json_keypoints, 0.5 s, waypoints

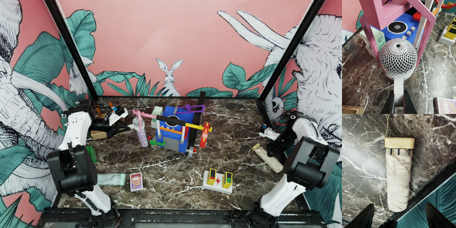R 294 -464 90, -1 0 -100, 57 -82 -1, 71. L 344 257 216, 27 -79 -55, -94 -34 2, 12. Camera -122 55 888, 63 0 -77, 0 -100 1
{"right": {"points": [295.4, -464.1, 210.3, 268.0, -426.9, 90.6, 320.1, -501.5, 90.1]}, "left": {"points": [311.8, 351.6, 282.6, 329.5, 251.7, 216.6, 359.3, 262.4, 216.1]}}

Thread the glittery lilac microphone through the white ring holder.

{"right": {"points": [295.4, -464.2, 210.3, 267.8, -426.7, 90.6, 320.2, -501.9, 90.1]}, "left": {"points": [322.6, 343.2, 283.7, 342.6, 245.9, 215.7, 361.7, 251.8, 215.8]}}
